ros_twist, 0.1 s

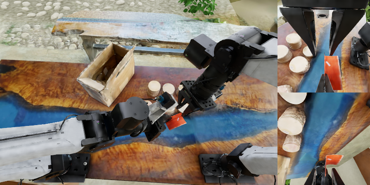R 162 -121 160, -28 32 -91, -92 -37 15, 28. L 137 -74 146, 25 -85 -47, -91 -36 18, 1. Camera 12 27 580, 46 0 -89, 0 -100 1

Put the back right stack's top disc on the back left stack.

right_twist: {linear: {x: 0.112, y: -0.055, z: -0.006}, angular: {x: -0.09, y: -0.22, z: 0.01}}
right_gripper: {position: 0.042}
left_twist: {linear: {x: 0.001, y: 0.003, z: 0.001}, angular: {x: 0.00, y: 0.00, z: 0.00}}
left_gripper: {position: 0.000}
